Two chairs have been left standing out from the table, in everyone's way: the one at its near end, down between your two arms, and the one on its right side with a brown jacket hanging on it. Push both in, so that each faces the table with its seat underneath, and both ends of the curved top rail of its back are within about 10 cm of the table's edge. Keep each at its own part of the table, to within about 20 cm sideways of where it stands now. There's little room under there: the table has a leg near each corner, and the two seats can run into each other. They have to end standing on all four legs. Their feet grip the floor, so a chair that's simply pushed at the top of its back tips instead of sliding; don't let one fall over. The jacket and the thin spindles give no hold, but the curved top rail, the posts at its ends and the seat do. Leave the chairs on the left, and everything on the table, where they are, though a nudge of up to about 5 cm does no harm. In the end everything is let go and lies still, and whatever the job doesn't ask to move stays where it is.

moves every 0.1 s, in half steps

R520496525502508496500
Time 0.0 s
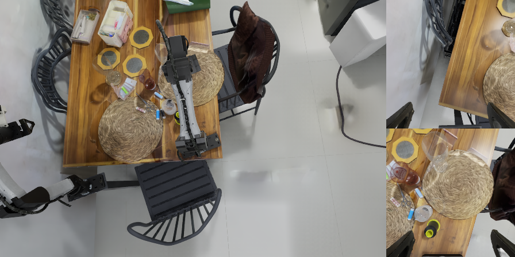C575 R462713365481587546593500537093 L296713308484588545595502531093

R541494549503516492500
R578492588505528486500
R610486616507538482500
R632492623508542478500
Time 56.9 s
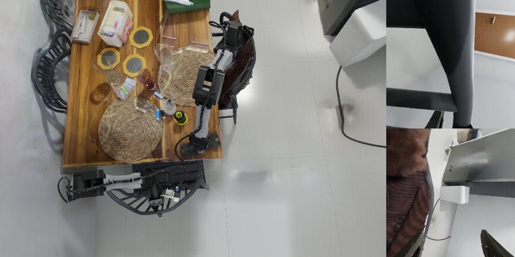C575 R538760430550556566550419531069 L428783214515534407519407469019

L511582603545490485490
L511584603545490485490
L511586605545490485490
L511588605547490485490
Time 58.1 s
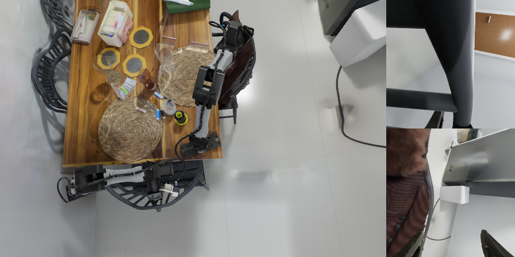C575 R538760430550556566550419531069 L428780219515531406519406472019

L515606601551492484490
L513606599553492484490
L515608597553492484490
L515608597553492484490
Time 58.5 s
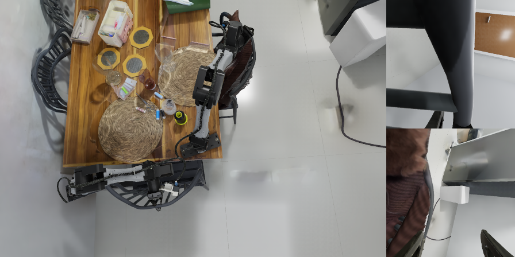C575 R538760430550556566550419531069 L427780220515530406519406473019

L515608597553492484490
L515608595553492484490
L515608595553492484490
L515608595553492484490
L515608595553492484490
L515608595553492484490
L515608597553492484490
L515608595553492484490
L515608595553492484490
L500500500500500500490
hold
L502506496
L506506502
L511500509
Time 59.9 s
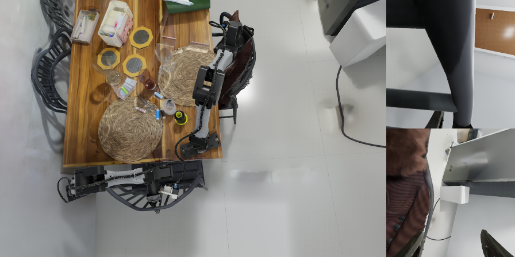C575 R538760430550556566550419531069 L426782217512532406519406470019

L515494519500492498490
L517490521500492498490
L516490523500492498490
L516490523498492498490
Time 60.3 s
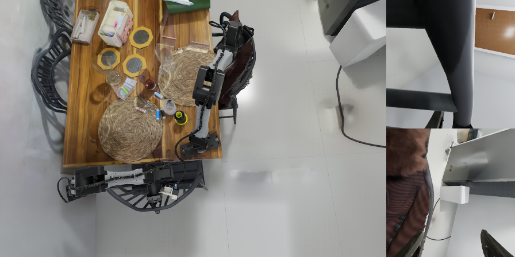C575 R538760430550556566550419531069 L426782217512532406519406470019

L514490523498492498490
L525498538515492493490
L534504553527490490490
L543510567533486486490
L552514582535484482490
L560518582535480482490
L500500500500500500490
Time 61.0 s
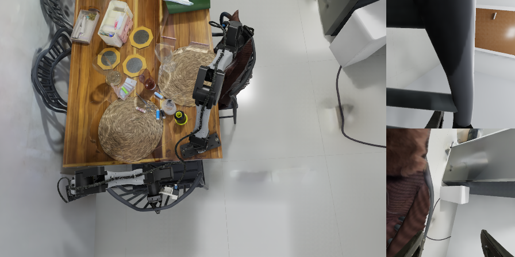C575 R538760430550556566550419531069 L426783217512534407519407469019

L500500500500500500490
L492496499
L496494506
L501488512
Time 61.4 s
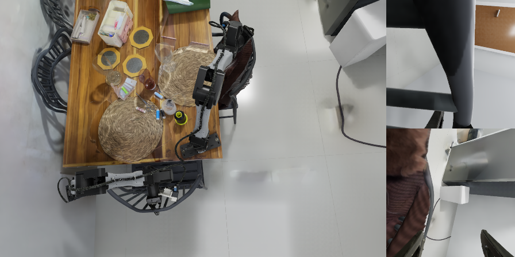C575 R538760430550556566550419531069 L424785215510535407518407467019

L505484516
L505484516
L518476507499494488490
L530466498500492476490
L537444509496492468490
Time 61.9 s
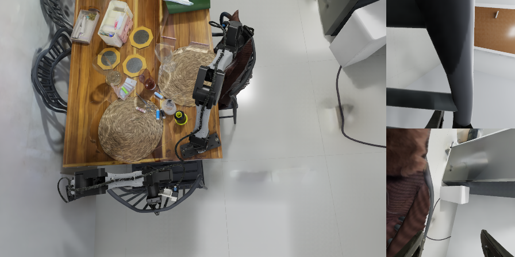C575 R538760430550556566550419531069 L425785215511535407518407467019

L545420519493492459490
L548420523495494460490
L548422523495494462490
L552420528495494462490
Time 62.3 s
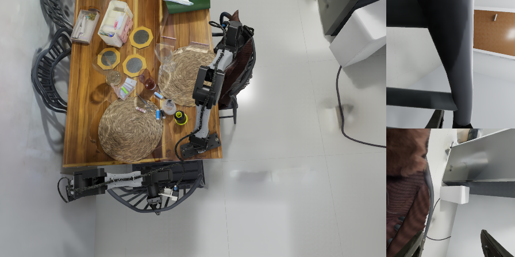C575 R538760430550556566550419531069 L426785215514535407518407468019

L558420534495492462490
L565418539495492460490
L573418545495490460490
L582418554497486460490
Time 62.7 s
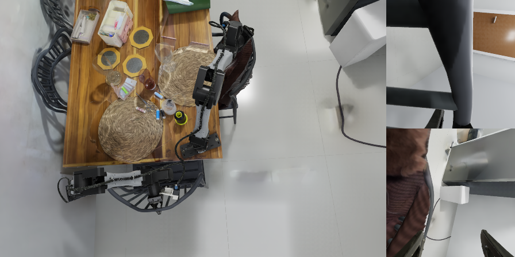C575 R538760430550556566550419531069 L427785216515535408519407468019

L588418558497486460490
L592420561497486460490
L594420561499486460490
L592422561499486460490
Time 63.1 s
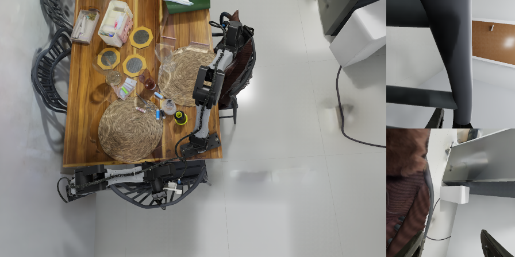C575 R538760430550556566550419531069 L434784222522535409520407469019

L592422563499486460490
L571450541502490472490
L551478520505494484490
L532500502506496494490
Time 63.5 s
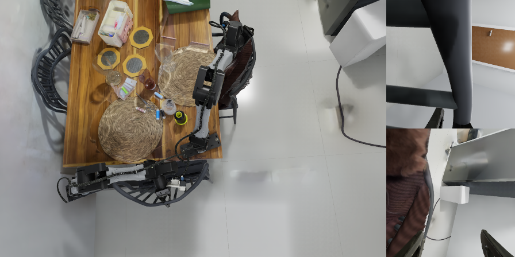C575 R538760430550556566550419531069 L438784224525536410522407469019

L519518493508498503490
L518514501506496502490
L517506511504496500490
L514500523504494500490
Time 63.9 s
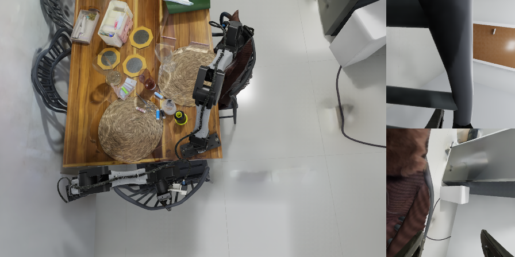C575 R538760430550556566550419531069 L438787220523538410522408467019

L514496527502492500490
L514496527502492500490
L514496527502494500490
L514496527502492500490
L514496527502492500490
L514496527502492500490
L514496527502492500490
L514496527502492500490
L514496527502492500490
L514496527502492500490
L509476519496498500490
L505454510488504499490
L505434514482504497490
L507414517474502496490
